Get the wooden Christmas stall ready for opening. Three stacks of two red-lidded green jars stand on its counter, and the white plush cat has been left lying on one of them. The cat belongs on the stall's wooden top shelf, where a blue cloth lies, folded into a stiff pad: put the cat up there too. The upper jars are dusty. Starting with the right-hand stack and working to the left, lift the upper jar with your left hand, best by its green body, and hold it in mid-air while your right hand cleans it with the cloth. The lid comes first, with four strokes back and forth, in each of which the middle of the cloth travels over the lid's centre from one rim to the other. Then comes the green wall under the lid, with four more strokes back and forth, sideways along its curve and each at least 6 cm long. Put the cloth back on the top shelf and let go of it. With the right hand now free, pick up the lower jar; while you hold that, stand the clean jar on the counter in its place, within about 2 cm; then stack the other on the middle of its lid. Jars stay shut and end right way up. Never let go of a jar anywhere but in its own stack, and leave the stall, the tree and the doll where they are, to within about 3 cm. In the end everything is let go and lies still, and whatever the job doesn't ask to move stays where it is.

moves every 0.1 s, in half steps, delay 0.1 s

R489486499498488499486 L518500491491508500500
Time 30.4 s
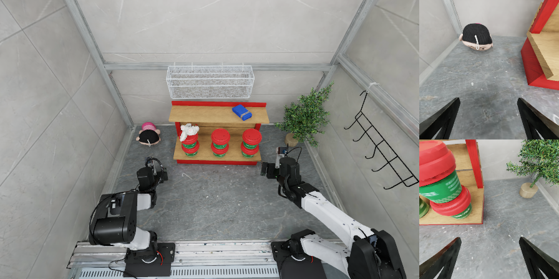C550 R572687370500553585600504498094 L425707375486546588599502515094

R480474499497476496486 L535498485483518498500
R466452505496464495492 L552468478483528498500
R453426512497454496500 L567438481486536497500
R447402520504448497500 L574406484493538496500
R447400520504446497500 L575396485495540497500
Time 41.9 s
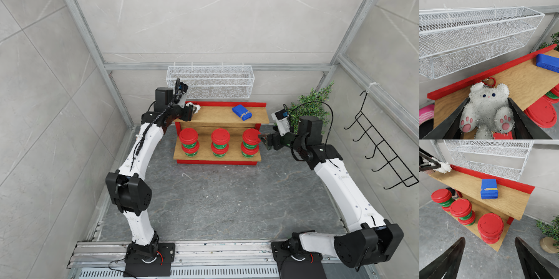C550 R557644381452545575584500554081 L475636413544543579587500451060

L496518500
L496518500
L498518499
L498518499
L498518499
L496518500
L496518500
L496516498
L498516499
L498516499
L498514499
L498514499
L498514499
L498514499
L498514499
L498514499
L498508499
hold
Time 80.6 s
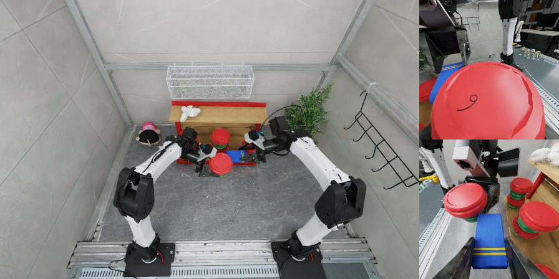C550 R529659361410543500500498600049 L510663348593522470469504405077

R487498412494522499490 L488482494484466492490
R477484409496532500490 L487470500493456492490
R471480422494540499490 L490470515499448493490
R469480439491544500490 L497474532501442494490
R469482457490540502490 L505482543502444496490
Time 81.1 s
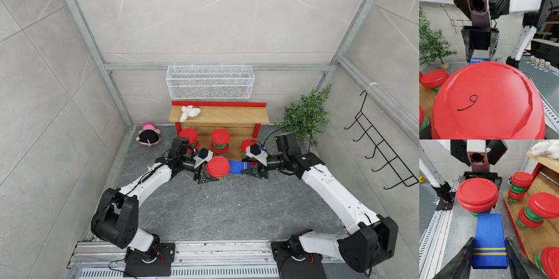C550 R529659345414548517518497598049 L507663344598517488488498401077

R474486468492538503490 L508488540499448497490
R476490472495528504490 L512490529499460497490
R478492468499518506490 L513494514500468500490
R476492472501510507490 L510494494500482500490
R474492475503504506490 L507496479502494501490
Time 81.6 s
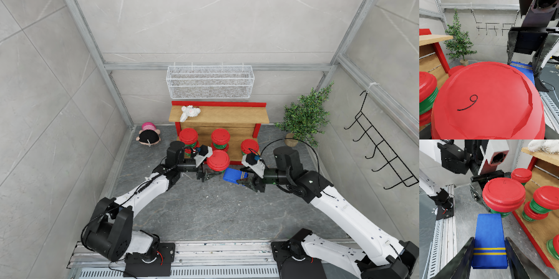C550 R523657333417549528533502594049 L509661351598517514514498401077

R484494496504506505490 L502498479
R490496511505506503490 L499502484
R513508500506504505490 L502504483
R532518490507502508490 L504504479
R534518486507502508490 L506504480
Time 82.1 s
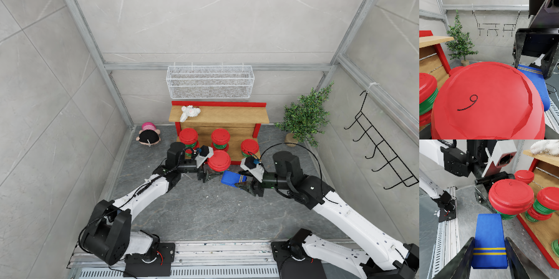C550 R523658331417548530535502594049 L509661350598517514514499401077

R534500486508500506490 L501506485
R528488485506496505490 L498506490
R530492486504494502490 L497506492
R529500484 L497504494
R520506483502494496490 L497504494
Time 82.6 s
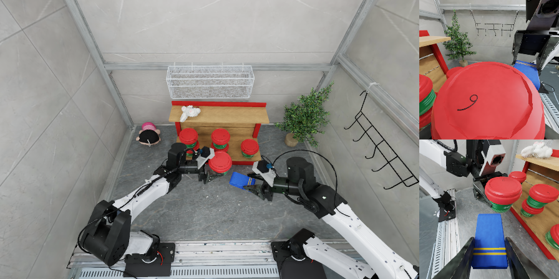C550 R531657329416543534538502592049 L510661348598517513513499401077

R514502482502492496490 L497504494
R514496487504494497490 L497504494
R514494490504494497490 L497504494
R513488489503496499490 L497504494
R513482489504494500490 L498502495
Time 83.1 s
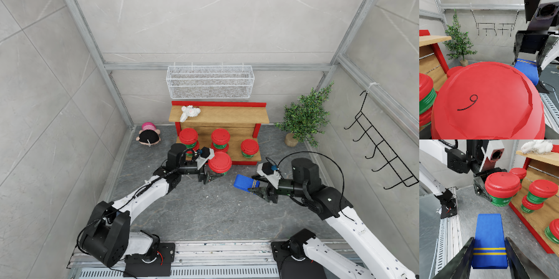C550 R535658327417545532538503593049 L509661348598517514514499401077

R507480490506494501490
R504484493507494499490
R498490495505494498490
R499490497505496498490
R499488497506496501490
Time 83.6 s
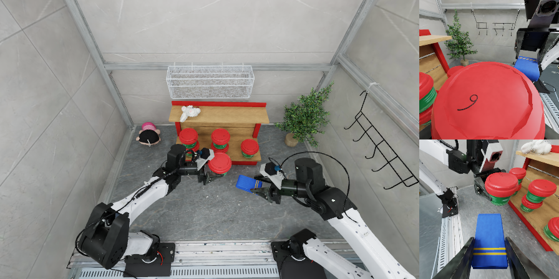C550 R536657326417545532537504593049 L509661348597517514515499401077

R499486497506496501490
R498488499506496501490
R498490499506496501490
R498488499507496499490
R498488499507496499490
R498490499507496499490
R498488499506496501490
R498488499506496501490
R498488499506496501490
R498488499507498499490
R498488499507498499490
R499490502506498501490
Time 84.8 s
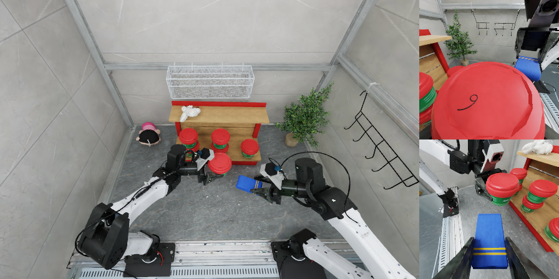C550 R536656326416545531536503593049 L509661348597517514515499401077

R501492503
R499494502
R497494501
R499494502
R499494502
R499494502
R497494501
R497494501
R499494502
R500496504504500497490 L502498513501488498490
R502498505502502496490 L503496524503474495490
R510490519498512495490 L502500535503460495490
R520484535495522493490 L501502546504450493490
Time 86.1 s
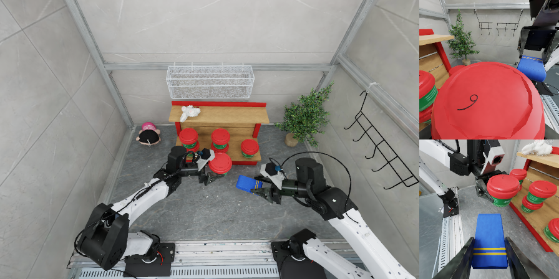C550 R536656326416545531537503593049 L510662348597517520520499402077

R528462551495532493490 L501506550505448496490
R535450559497538494490 L499508549505450496490
R536446557498538495490 L497508546505454496490
R529446560504536497490 L497510544502456496490
R522448566505536498490 L498512542502458496490
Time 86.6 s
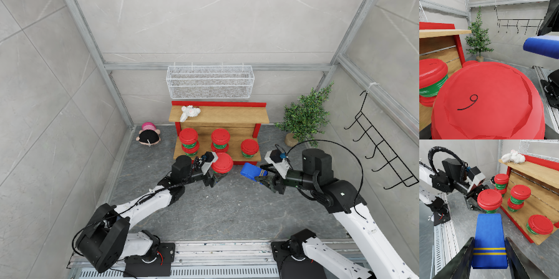C550 R541644335424545547553501585049 L512668353588518544545499411077

R516448574509538500490 L499514540502460496490
R511460560506530501490 L497512537504468497490
R510464571508534502490 L497518537503466499490
R504468583508536502490 L498516538504460497490
R501464589512538504490 L500516534504460497490
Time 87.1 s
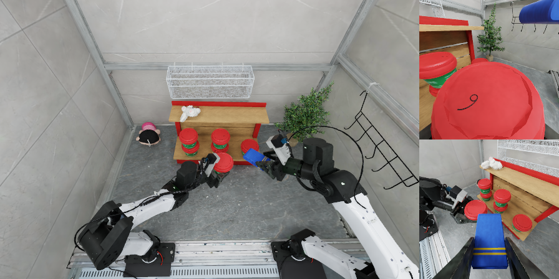C550 R543640345434547558566500575049 L513670355580518557558499419077

R501464598512542504490 L501514537505456496490
R503468603509546505490 L498508542505452494490
R502468591509542505490 L497502541506456492490
R502468596510542503490 L497500541506454492490
R504468597510544503490 L497496544507450490490
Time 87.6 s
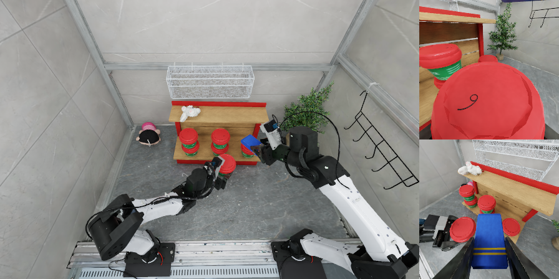C550 R541639361448547571580500560049 L515676357567520571573500432077

R502468587510540503490 L499492540507454490490
R500472590510542503490 L501494541507454490490
R499474592510542503490 L498490542507450490490
R499472585510538503490 L498486539507454490490
R497476589509534505490 L500494534506460492490
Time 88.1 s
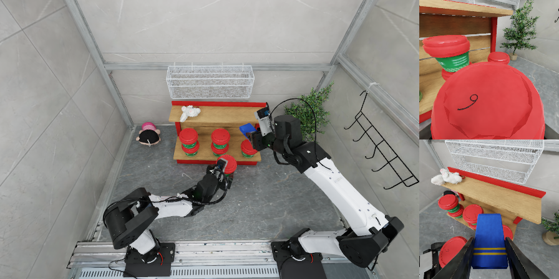C550 R540637377464548580591498542049 L517681360550520584586501449077

R494478589509532505490 L502500530506464497490
R490478583510526503490 L506504528505468498490
R495488588508526502490 L509502523504478497490
R498496589506526501490 L509498518504486497490
R503496590506526501490 L507494517504490497490
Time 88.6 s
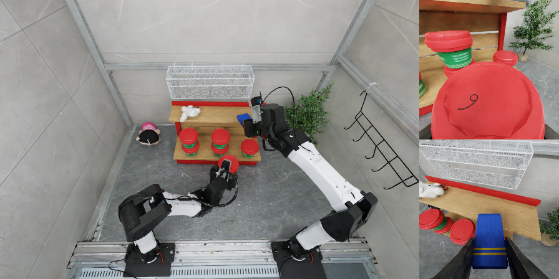C550 R537637394476548585596498528049 L519684362538520590592503460077

R497500593508522502490 L508492515504490497490
R492502593512518504490 L506492514504490497490
R497498571512514504490 L504492513504492497490
R497516553510510503490 L502494514504492497490
R498532539506508501490 L501494516503492499490
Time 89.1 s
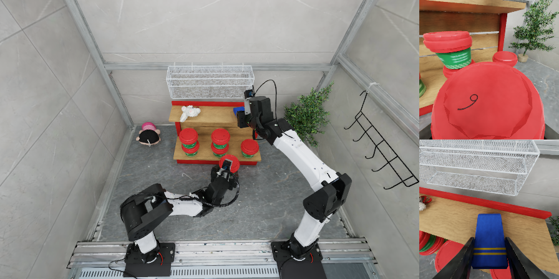C550 R534640406481547586597497523049 L520683362538520590592503461077

R502526526508508502490 L501494516504492497490
R507530517504506502490 L502494514504492497490
R510526512502506501490 L502494514503492499490
R511520506501506498490 L501496516503492499490
R511520501497506496532 L501496516503492499490
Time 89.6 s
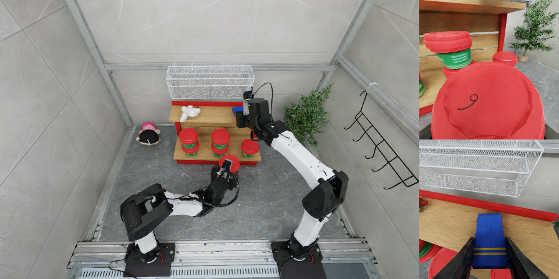C550 R533642409481544588598499522049 L520683362538519590592503461077

R512522499496506495532 L501496516503492499490
R510508485494506495528 L501496516503492499490
R506494471494506495500 L501496516503492499490
R513484448496508495500 L500496513503492499490
R521468430499508497500 L497494510503494499490
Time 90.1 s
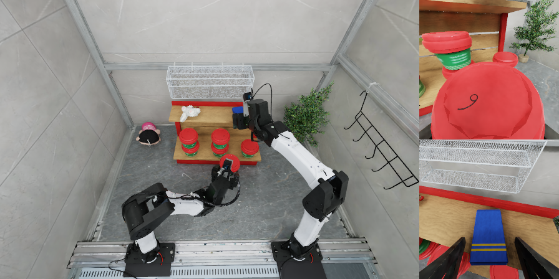C550 R534645407483549586598497521080 L521683363536519591593503462077

R525452414508508502500 L495494504
R528452408513508505500 L495496504
R525468427513508505500 L498496504
R520492436519506507515 L498496504
R518510439525504508515 L498496504
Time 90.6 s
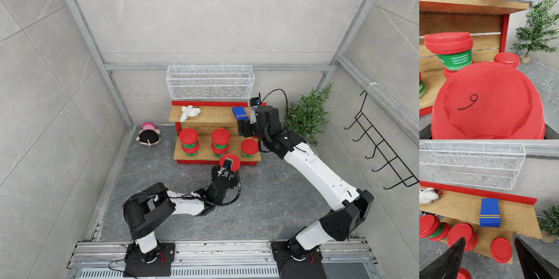C550 R537637391481544588598498522083 L521683364536519592593503463077

R521538443523502508508 L498496504
R522536453523502508500 L498496504
R523532465525504508500 L498496504
R516516479521504507500 L498498504
R512522477521502504500
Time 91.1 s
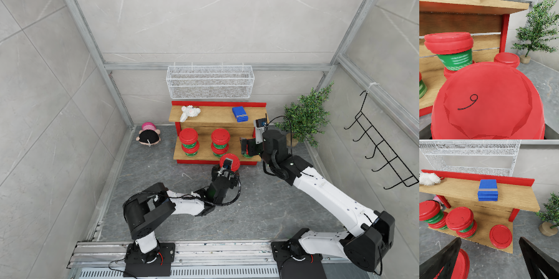C550 R542651377479539590597499523094 L521683364535519592593503463077

R512526472522500505500
R518546462521498504500
R513526475517498502500
R513522484522496505500
R515528488526490507500
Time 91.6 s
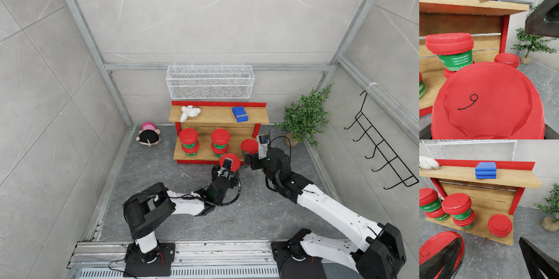C550 R545660371477534591597499525094 L521683364535518592593503464077

R519542485524490506500
R520548492524488506500
R516540499526488507500
R518544500529488506500
R523546499529488506500
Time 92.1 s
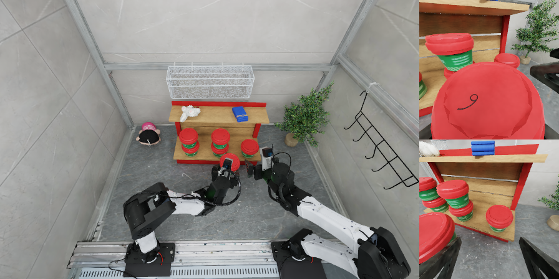C550 R550677368470526592595500531094 L521683364535518592593502464077

R525546500530488507500
R523530499530490507500
R513518509522494505500
R503504520517498502500
R503504524511500501500
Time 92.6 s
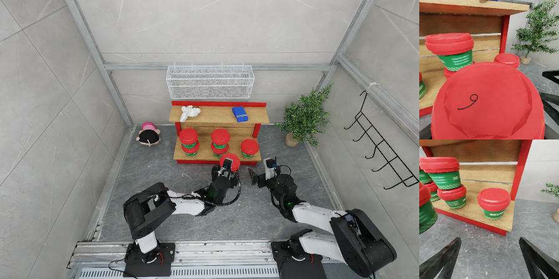C550 R555691368466522591594500535094 L521683364535518592593502464077

R507512522507502499500
R509510521505504498500
R506506519505504498500
R504494513507502499500
R502488517507502499500
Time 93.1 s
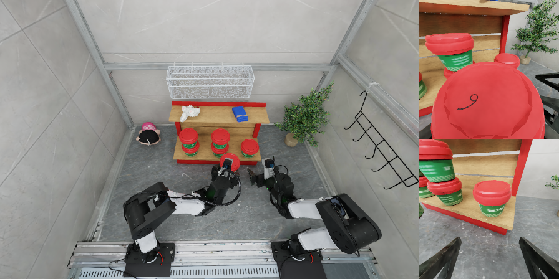C550 R556697370467525591594501534094 L521683364535518592593502464077

R501486521507504499500
R497492523505504498500
R497498523501504498500
R500500522
R503498520
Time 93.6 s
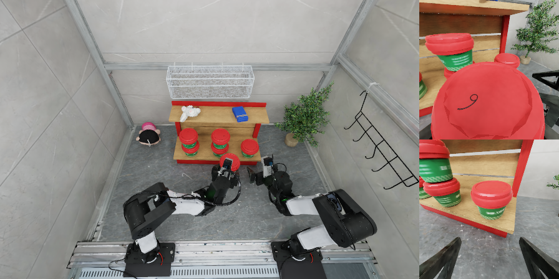C550 R555696373467525591594501534094 L521683364535518592593503464077

R504504513
R505502507
R503496506
R503496506
R505496507
R505496507
R505496507
R503496506
R505496507
R505496507
R505496507
R505496507
R505496507
R503494506
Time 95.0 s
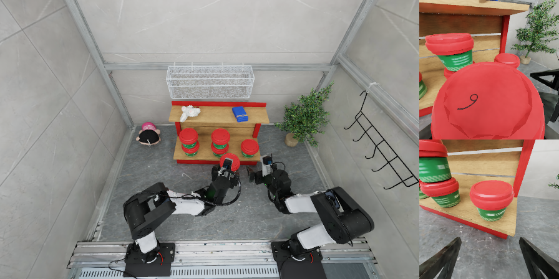C550 R555697374467526591594501534094 L521683364535518592593503464077

R503494506
R503494506
R503494506
R503494506
R503494506
R504494505
R504494505
R504494505
R504494505
R503494506
R504494505
R502494513
R503494520503506499500
R497494544503506499500
R492496563504508497500
R486508578499508497500
R482518581496506495500
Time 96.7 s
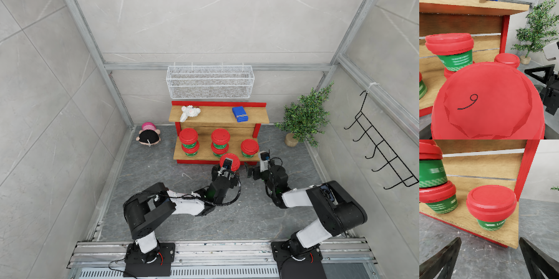C550 R553696381468525591594500533094 L521683364535518592593503464077

R484516573496506495500
R486516565497504496500
R493516544497504496500
R498516530
R502514514
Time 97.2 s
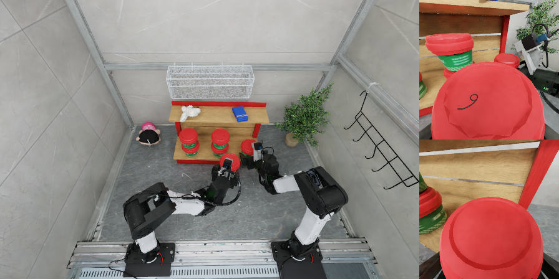C550 R549697395468526591595500533094 L521683364535518592593503464077

R504510509
R504512505499504497460
R505512503499504497460
R505512503499504497460
R505512503499504497460
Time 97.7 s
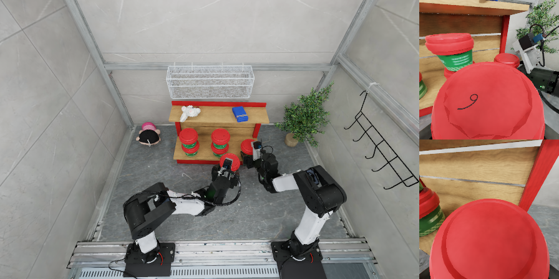C550 R548697396469526591595500532075 L521683364535518592593503464077

R505512503499504497460
R505512503499504497460
R506496505503504499490
R506480505506504501490
R507456504511504501490
R507432499514504503490
R515420476516504504490
R520408457518504505490
